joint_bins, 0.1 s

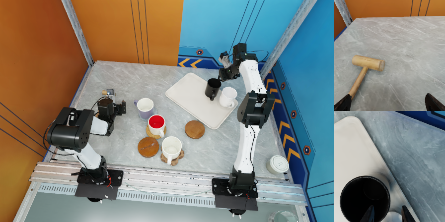R joints 1 136 134 -64 -10 -19, 554 -266 134, 42 18 -89, 37 -93 -1, 34. L joints -2 91 20 47 -10 0, 381 321 66, 91 14 -40, 12 -99 -7, 93. Camera -192 10 867, 56 2 -83, 8 -100 3

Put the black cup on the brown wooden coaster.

129 129 124 134 128 129 96 128 128 128 128 128 128 255
